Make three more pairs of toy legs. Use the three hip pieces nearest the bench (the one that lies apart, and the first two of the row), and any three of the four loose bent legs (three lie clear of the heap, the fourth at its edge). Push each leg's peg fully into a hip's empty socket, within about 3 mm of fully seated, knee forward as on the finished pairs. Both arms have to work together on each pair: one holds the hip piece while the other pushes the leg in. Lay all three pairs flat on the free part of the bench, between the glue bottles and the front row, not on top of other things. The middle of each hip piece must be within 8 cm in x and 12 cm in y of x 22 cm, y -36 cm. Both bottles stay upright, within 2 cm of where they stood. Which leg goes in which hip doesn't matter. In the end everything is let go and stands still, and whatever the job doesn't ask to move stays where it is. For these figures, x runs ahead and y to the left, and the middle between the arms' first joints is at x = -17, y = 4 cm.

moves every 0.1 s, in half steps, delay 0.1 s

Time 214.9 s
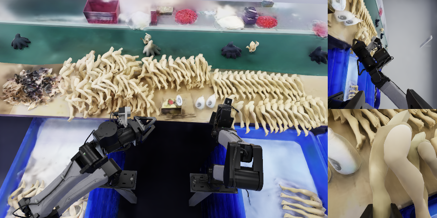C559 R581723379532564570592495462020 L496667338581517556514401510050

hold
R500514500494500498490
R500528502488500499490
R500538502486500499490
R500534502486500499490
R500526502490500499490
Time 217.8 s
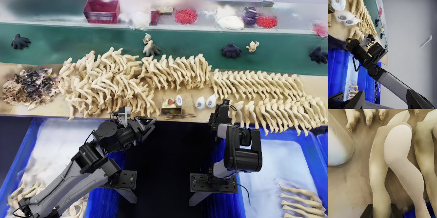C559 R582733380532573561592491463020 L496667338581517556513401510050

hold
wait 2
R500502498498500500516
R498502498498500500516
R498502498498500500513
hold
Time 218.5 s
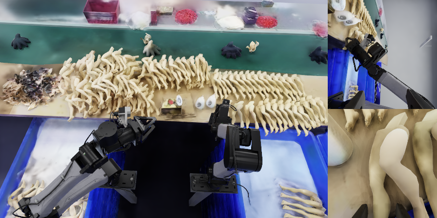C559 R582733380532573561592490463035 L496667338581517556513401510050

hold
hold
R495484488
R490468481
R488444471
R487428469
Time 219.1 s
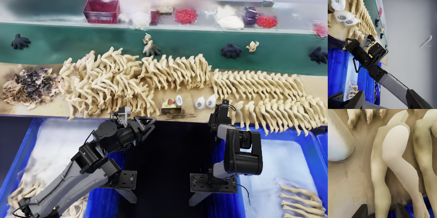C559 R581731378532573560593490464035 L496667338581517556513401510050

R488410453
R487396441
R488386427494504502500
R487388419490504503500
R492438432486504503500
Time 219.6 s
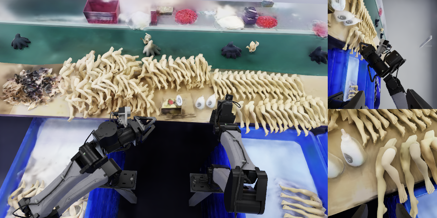C559 R578707371532568566593491464035 L496667338581517556513401510050

R496486448482506503500
R499522464482506503500
R500520478488504503500
R501508490494504502500
R502504494
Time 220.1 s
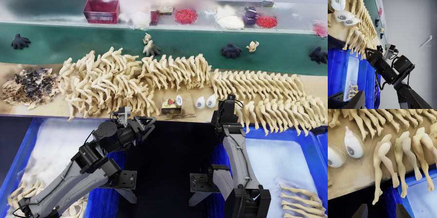C559 R577702365532572562593489464035 L496667338581517556513401510050

R502502496
hold
hold
R500496502
R500496502
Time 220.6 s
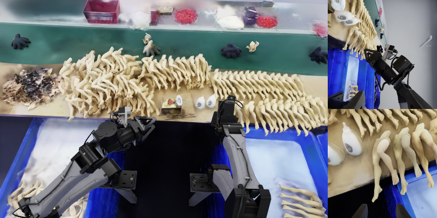C559 R577702364532573560592490463035 L496667338581517556513401510050

R500496502
R500496502
R500496502
R500498502
hold
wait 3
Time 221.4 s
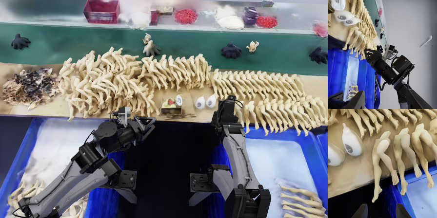C559 R577702364532573560592490463035 L496667338581517556513401510050

hold
hold
hold
hold
hold
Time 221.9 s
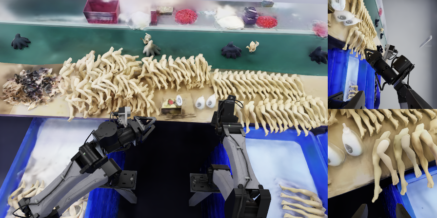C559 R577702364532573560592490463035 L496667338581517556513401510050

hold
hold
hold
hold
hold
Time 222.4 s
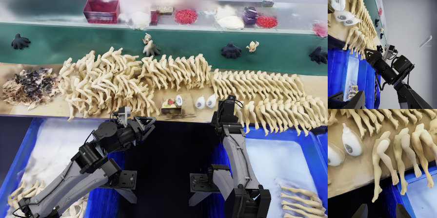C559 R577702364532573560592490463035 L496667338581517556513401510050

done
